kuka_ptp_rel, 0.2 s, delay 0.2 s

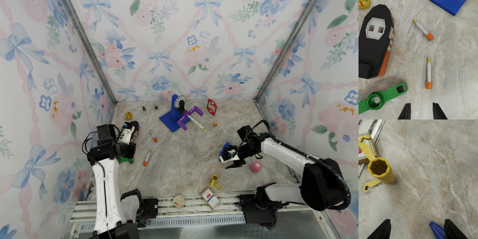R joints 15 75 43 -52 -37 -92, 182 -150 98, -8 61 -79, 95 27 12, 59. L joints 17 53 57 -63 17 26, 228 324 213, 54 -14 -83, -24 -97 1, 24. Camera -123 113 859, 62 -3 -78, -5 -100 1

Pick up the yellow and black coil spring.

R: PTP_REL {A1 0.43, A2 1.29, A3 1.34, A4 -3.06, A5 -0.48, A6 -2.29}
R: GRIP(60.4)
L: GRIP(23.7)
